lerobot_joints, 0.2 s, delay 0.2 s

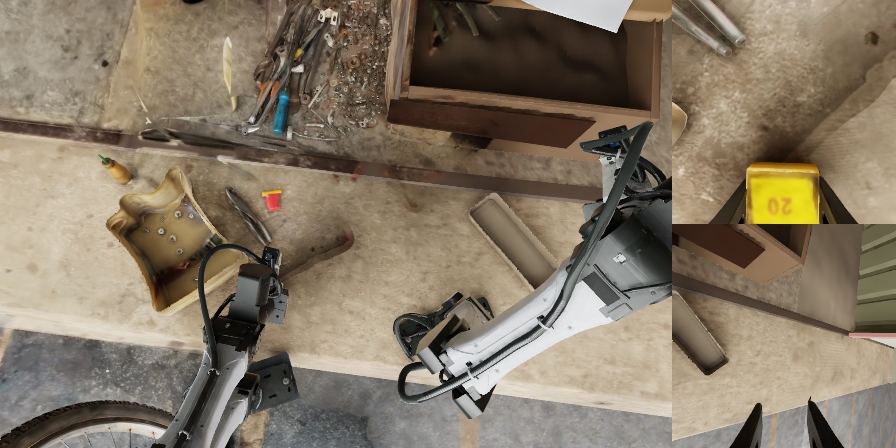R joints -69 65 108 -88 1 -62, 72 -424 397, 24 -67 -70, -22 -74 63, 30. L joints -30 58 17 -22 1 1, 186 112 13, 39 -24 -89, -51 -86 0, 44. Camera 16 20 972, 27 -9 -96, -31 -95 0
{"right_j1.pos": -69.2, "right_j2.pos": 65.2, "right_j3.pos": 108.2, "right_j4.pos": -88.3, "right_j5.pos": 1.4, "right_j6.pos": -62.2, "right_grip.pos": 32, "left_j1.pos": -29.6, "left_j2.pos": 58.0, "left_j3.pos": 16.8, "left_j4.pos": -21.7, "left_j5.pos": 0.8, "left_j6.pos": 1.3, "left_grip.pos": 47}

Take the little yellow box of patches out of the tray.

{"right_j1.pos": -69.2, "right_j2.pos": 65.2, "right_j3.pos": 108.2, "right_j4.pos": -88.3, "right_j5.pos": 1.4, "right_j6.pos": -62.2, "right_grip.pos": 32, "left_j1.pos": -29.8, "left_j2.pos": 55.8, "left_j3.pos": 19.1, "left_j4.pos": -22.7, "left_j5.pos": 0.6, "left_j6.pos": 1.1, "left_grip.pos": 62}
